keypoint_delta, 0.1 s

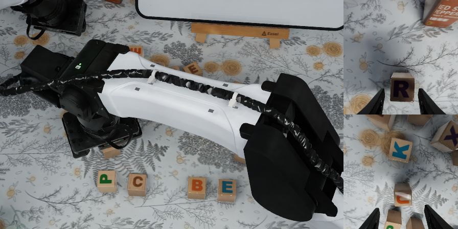R -123 664 331, -8 98 19, 94 1 34, 64. L -221 696 610, 10 91 41, 97 0 -23, 49. Camera 724, -1 87 49, 100 2 0

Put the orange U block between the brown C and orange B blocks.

R501503502498500506508497507 L504501504506497504498496509
